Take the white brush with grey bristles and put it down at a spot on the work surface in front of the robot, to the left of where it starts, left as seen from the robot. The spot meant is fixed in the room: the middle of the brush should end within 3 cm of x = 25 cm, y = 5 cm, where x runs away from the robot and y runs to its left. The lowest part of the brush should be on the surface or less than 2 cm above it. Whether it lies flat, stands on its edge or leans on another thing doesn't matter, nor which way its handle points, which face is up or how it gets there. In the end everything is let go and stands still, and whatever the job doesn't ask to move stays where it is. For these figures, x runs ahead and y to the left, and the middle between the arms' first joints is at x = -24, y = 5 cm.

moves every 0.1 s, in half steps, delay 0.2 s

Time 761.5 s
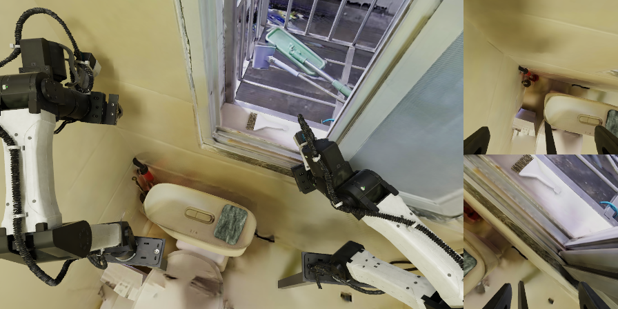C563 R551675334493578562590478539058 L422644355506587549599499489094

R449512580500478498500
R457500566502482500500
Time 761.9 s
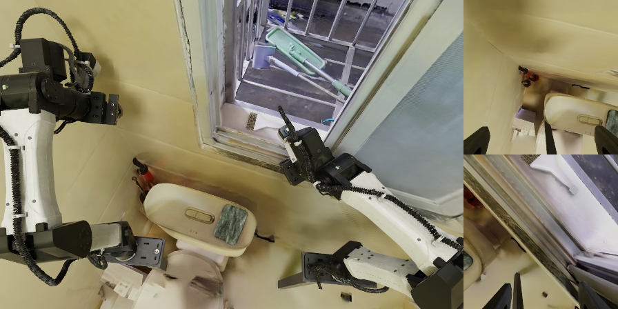C563 R546683341492583555585476548058 L422644355506587549599499489094

R455510589500474498500
R464506571500480498500
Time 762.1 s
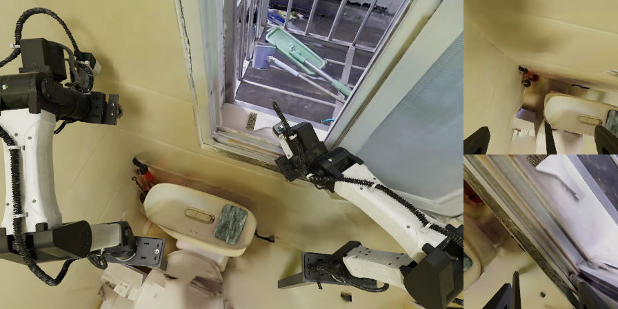C563 R544684345491584553582476552058 L422644355506587549599499489094

R467508568500478498500
R470508574498474498500
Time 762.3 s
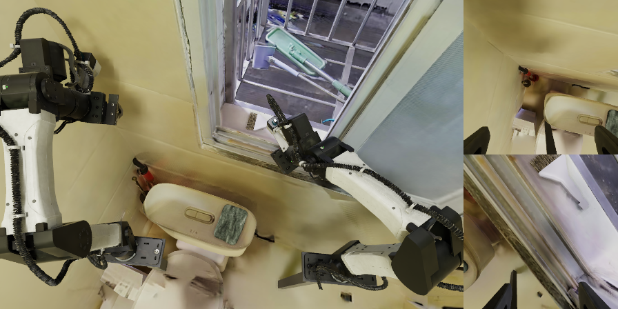C563 R542687351490586550579476556058 L422644355506587549599499489094

R470518590495472495500
R476514570497478496500
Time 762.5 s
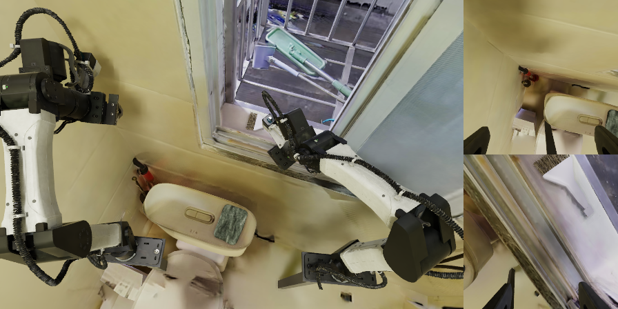C563 R540689354489587548576477560058 L422644355506587549599499489094

R479518566495476497500
R481520567493474495500
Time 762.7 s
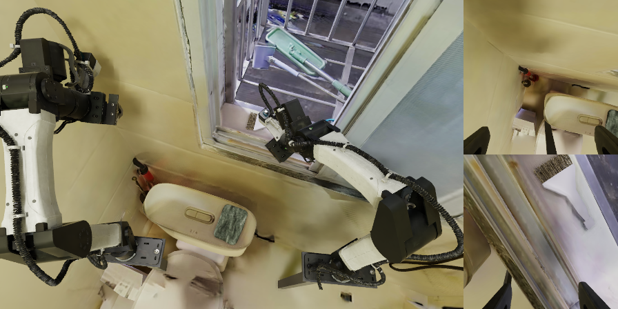C563 R539692361489589544573477565058 L422644355506587549599499489094

R485530585490472492500
R491530557490476492500
